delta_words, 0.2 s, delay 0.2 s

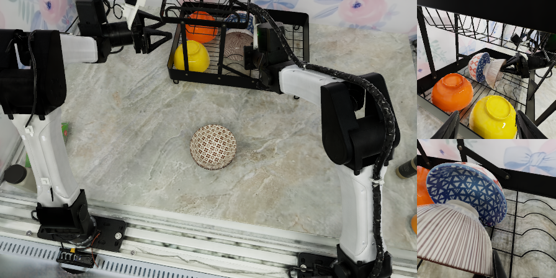R 138 653 604, -9 54 84, 99 -3 13, 7. L -125 573 600, 95 13 30, 32 -16 -94, 63. Camera 718, 0 91 42, 100 0 0

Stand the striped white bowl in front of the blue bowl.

R left 1 down 5 away 2 tipnear 3 ccw 1 close 7 L right 0 tipaway 0 open 1
